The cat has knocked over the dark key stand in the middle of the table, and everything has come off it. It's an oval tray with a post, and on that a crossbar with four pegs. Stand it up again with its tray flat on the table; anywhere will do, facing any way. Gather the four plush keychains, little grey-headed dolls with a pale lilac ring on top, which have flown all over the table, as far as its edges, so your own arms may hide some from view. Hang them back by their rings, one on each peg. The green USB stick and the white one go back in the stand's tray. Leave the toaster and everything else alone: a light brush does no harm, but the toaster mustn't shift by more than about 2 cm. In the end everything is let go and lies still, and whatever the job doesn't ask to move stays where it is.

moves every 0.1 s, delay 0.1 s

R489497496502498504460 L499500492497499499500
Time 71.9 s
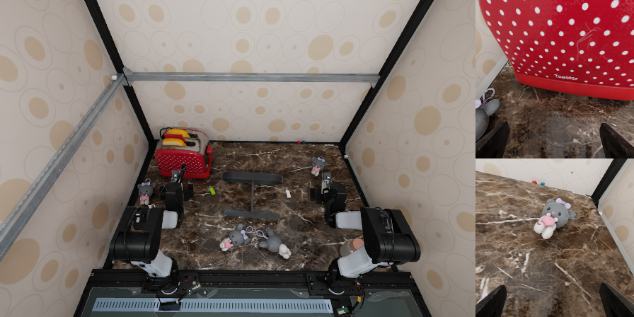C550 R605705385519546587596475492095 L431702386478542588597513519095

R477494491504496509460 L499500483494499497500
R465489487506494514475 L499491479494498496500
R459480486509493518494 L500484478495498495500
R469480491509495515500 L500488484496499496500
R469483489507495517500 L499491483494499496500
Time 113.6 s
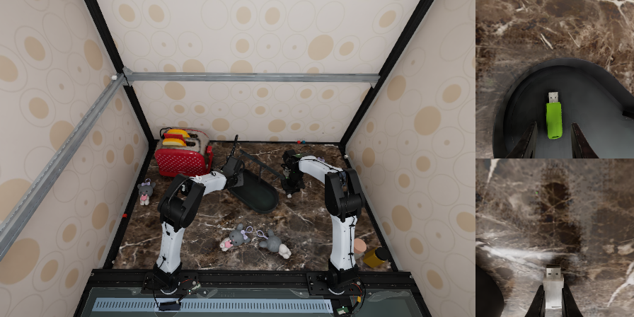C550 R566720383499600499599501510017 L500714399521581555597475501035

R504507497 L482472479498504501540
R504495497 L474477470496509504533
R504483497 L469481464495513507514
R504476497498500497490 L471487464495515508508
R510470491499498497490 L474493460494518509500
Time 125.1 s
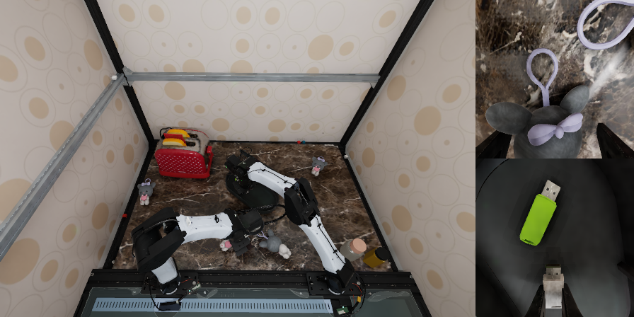C550 R512717388507597525585481549017 L503717328507598520548514414088

R504520498498501497490 L494507501500499502500
R503518498498500497490 L496505502501498502500
R503516498498500497490 L496504503
R503515498498500498490 L496505502
R503515499 L496505502
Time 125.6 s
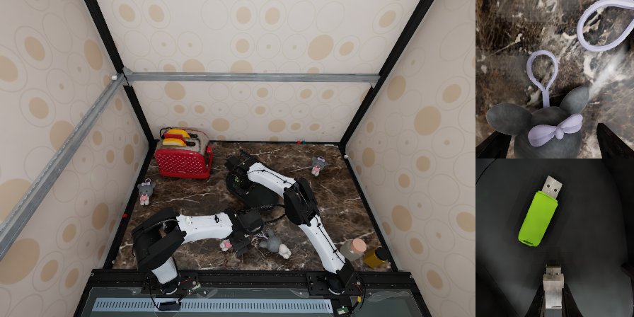C550 R512719388507597525585481550017 L503717328508598520549514414088

R503515498 L496505502
R503515498 L496505503
R502515498498500498490 L496504503
R502515498498500498490 L496505502
R502515497498500498490 L496504502
R502515497498500498490 L496504502
R503515498498500498490 L496504502
R503515498498500498490 L496505502
R503515498498500498490 L496505502
R502515497498500498490 L496505501
R502514497498500498490 L497504501
R502514497498500498490 L497504501
R503514498498500498490 L497504501
R503514498498500498520 L497504501
R503514497498500498520 L497504501
R502514497498500498515 L497504501
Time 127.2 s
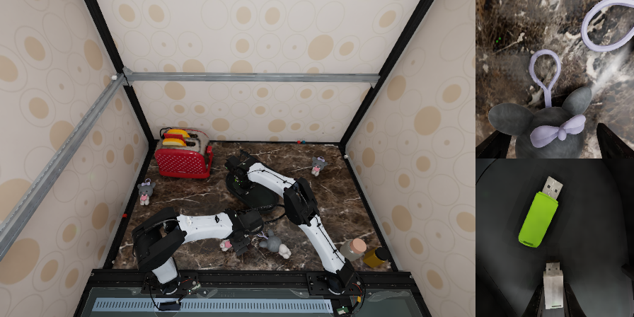C550 R512719388507597525585481550028 L502717328507598521549515414088

R502512498 L498503501
R502512498 L498501501
R502512498 L498501500
R502512498 L498501500
R502512498 L498501500
R501511498 L498501500
R501511498
R502511498
R502511498
R502511498
R501511498
R502511498
R502511498
R502511498
R502511498
R502511498
R502511498
R502511498
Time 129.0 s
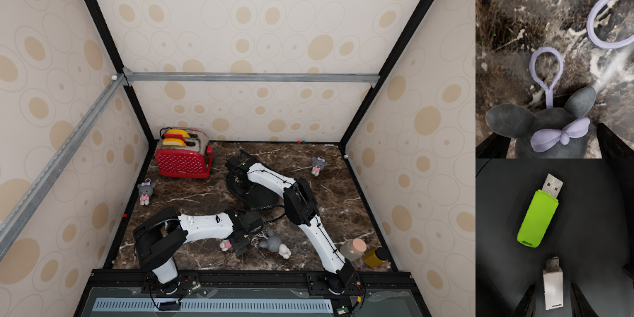C550 R512719388507597525585481550035 L502718329506598521549516414088

R501511498
R505502498498501495500 L500500500500500500493
R509493498498502493500 L500500500500500500493
R505480494499502493500 L500500500500500500486
R501467489500502495500 L500500500500500500486
R499464489501502497500 L500500500500500500486
R495455484502503499540 L500500500500500500486
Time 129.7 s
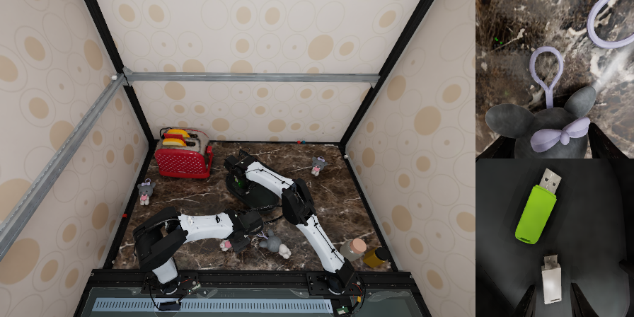C550 R513717387511597522584479550035 L502718329506598521549516414069

R495451479503505500540 L500500500500500500486
R497450478503506500533 L500500500500500500486
R499449470502508501514 L500500500500500500486
R499445461501508503508 L500500500500500500486
R499442454500509504500 L500500500500500500493
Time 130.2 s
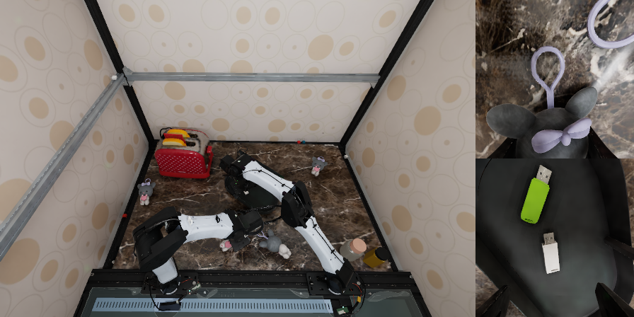C550 R512710381517596522586475545087 L502718329505598521549516414057

R506438457501510505500 L500500500500500500493
R513436464501513506500 L500500500500500500493
R519437467501514507500
R526439473501515507500
R533441477501515506500
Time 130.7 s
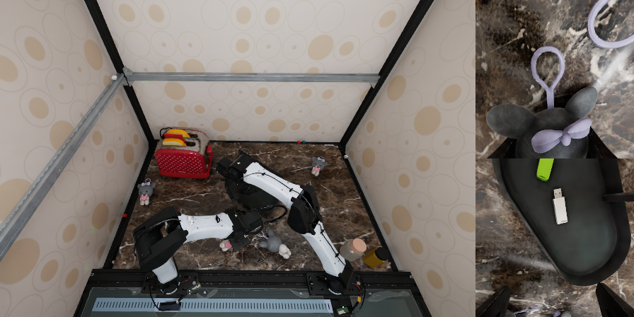C550 R512696367516597519591478536088 L502718329505598521549516414057

R537442481502514506500
R529453487502511505500
R534455490502511505500
R537457492502511506500
R543455490502511506500
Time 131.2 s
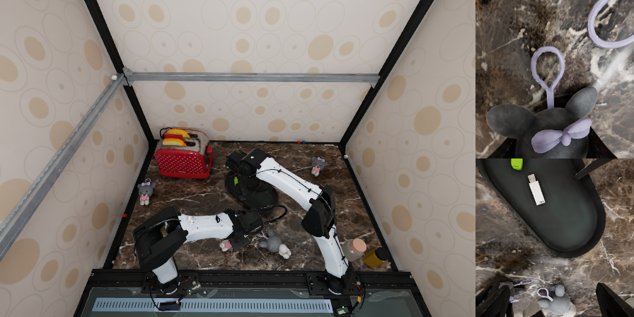C550 R521685362514598516595482524088 L502718329505598521549516414057

R547452493503510507500
R548453495504509507500
R548457496503508507500
R547463500504507507500
R546467505504506507500
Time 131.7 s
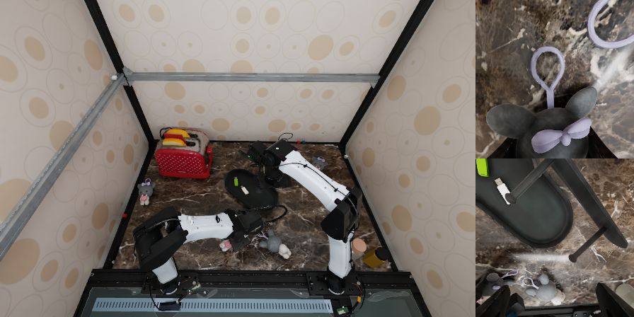C550 R538675363511598515599487511088 L502718329505598521549516414057

R543470507505506508500
R542473510506506508500
R542476510507505508500
R542477510507505507500
R540481513508505507500
